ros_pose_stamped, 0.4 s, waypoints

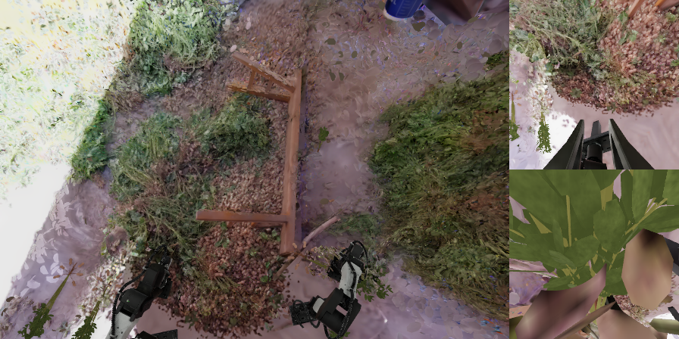R 156 -487 163, 8 11 -99, -81 59 0, 31. L 224 238 356, 34 -8 -94, -41 -91 -7, 33. Camera 70 -101 1520, 44 -8 -89, -18 -98 0
right_pose: {position: {x: 0.1559, y: -0.4871, z: 0.1627}, orientation: {x: -0.452, y: 0.889, z: 0.032, w: 0.062}}
right_gripper: {position: 0.0311}
left_pose: {position: {x: 0.2243, y: 0.2384, z: 0.3560}, orientation: {x: 0.961, y: -0.215, z: 0.176, w: 0.001}}
left_gripper: {position: 0.0329}

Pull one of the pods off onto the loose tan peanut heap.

right_pose: {position: {x: 0.1638, y: -0.3679, z: 0.1725}, orientation: {x: -0.615, y: 0.782, z: 0.066, w: 0.081}}
right_gripper: {position: 0.0000}
left_pose: {position: {x: 0.1974, y: 0.1306, z: 0.3001}, orientation: {x: 0.937, y: -0.316, z: 0.151, w: -0.022}}
left_gripper: {position: 0.0318}
